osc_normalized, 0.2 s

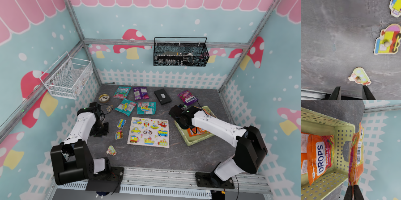R 303 -223 192, 58 -64 -51, 29 -43 86, 4. L 190 355 101, 0 -1 -100, 26 -97 0, 28. Camera -117 55 833, 64 3 -77, 6 -100 1

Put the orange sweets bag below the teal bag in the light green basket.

[-0.003, -0.002, -0.001, -0.007, 0.003, 0.000, 1.00, 0.000, 0.000, 0.000, 0.000, 0.000, 0.000, 0.40]
